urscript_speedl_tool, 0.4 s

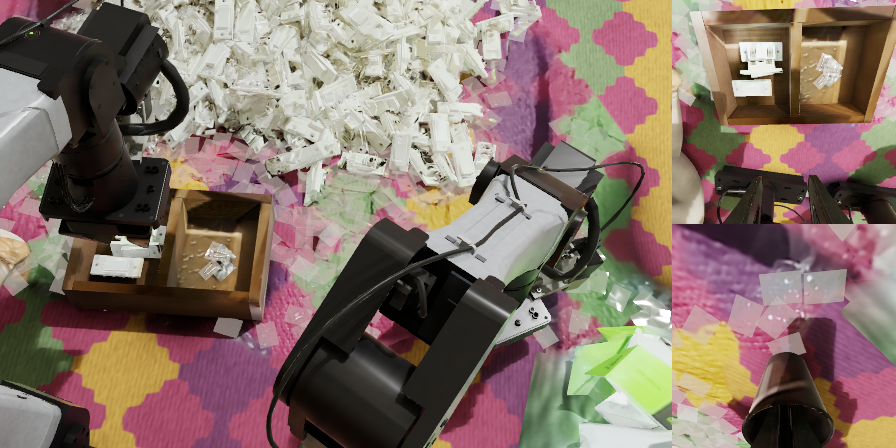R 152 822 322, -2 100 -2, 40 -1 -92, 8. L -199 707 365, 0 100 -2, 100 0 -9, 34. Camera 870, 0 88 47, 100 0 0

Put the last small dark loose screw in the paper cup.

speedl(in_tool([0.014, -0.008, -0.071, 0.11, 0.23, -0.03]), a=5) # right
rq_move(226) # right
speedl(in_tool([0.000, 0.000, 0.000, 0.00, 0.00, 0.00]), a=5) # left
rq_move(158) # left
